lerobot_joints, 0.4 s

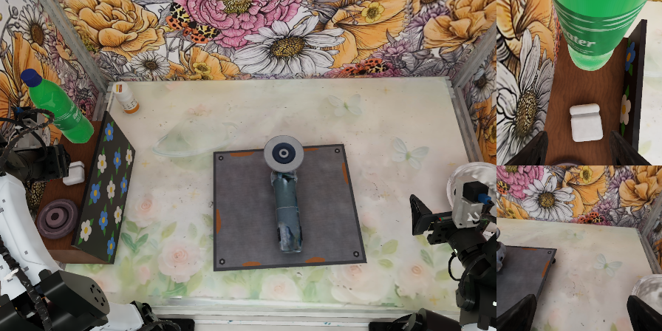R joints -20 33 31 -20 -28 -10, 265 -319 224, 93 15 -34, 16 -99 -1, 93. L joints 37 91 95 -62 14 25, 339 504 253, 54 12 -83, 15 -99 -4, 59. Camera -2 34 910, 44 5 -89, 2 -100 -5
{"right_j1.pos": -20.2, "right_j2.pos": 33.4, "right_j3.pos": 30.7, "right_j4.pos": -19.7, "right_j5.pos": -28.2, "right_j6.pos": -10.1, "right_grip.pos": 99, "left_j1.pos": 36.6, "left_j2.pos": 90.8, "left_j3.pos": 94.8, "left_j4.pos": -62.2, "left_j5.pos": 13.6, "left_j6.pos": 24.5, "left_grip.pos": 64}

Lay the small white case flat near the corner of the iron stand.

{"right_j1.pos": -20.2, "right_j2.pos": 33.4, "right_j3.pos": 30.7, "right_j4.pos": -19.7, "right_j5.pos": -28.2, "right_j6.pos": -10.1, "right_grip.pos": 100, "left_j1.pos": 36.4, "left_j2.pos": 92.9, "left_j3.pos": 91.5, "left_j4.pos": -62.3, "left_j5.pos": 14.1, "left_j6.pos": 25.7, "left_grip.pos": 64}
